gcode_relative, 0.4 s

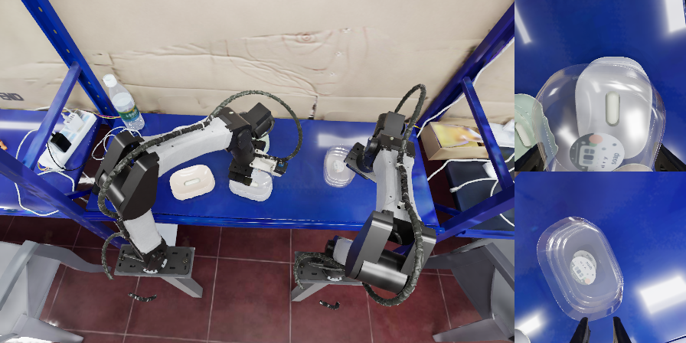R 265 -311 119, 38 0 -92, -50 -84 -21, 22. L 252 -11 98, 9 -19 -98, -94 30 -14, 88. Camera -164 -28 848, 48 0 -88, 4 -100 2

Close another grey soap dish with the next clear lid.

T1 G91 G1 X1.0 Y-3.9 Z-10.4 A-3.3 B-1.2 C0.8 S22.9
T2 G91 G1 X1.2 Y-1.2 Z-6.4 A3.2 B1.7 C0.8 S76.5
